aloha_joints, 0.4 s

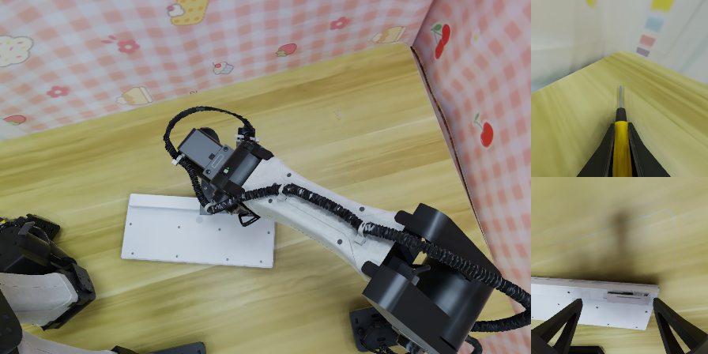R joints 43 110 75 -51 -1 56, 263 19 47, 4 6 -100, -22 -97 -7, 94. L joints 30 116 20 69 -19 -9, 304 465 13, 58 69 -43, 77 -64 0, 17. Camera 141 0 758, 22 -4 -98, -19 -98 0
[0.516, 2.022, 0.356, 1.202, -0.325, -0.158, 0.18, 0.753, 1.920, 1.311, -0.893, -0.013, 0.977, 1.00]

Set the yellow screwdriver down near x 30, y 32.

[0.515, 2.017, 0.356, 1.184, -0.325, -0.158, 0.00, 0.758, 1.959, 1.314, -0.927, 0.008, 1.006, 1.00]
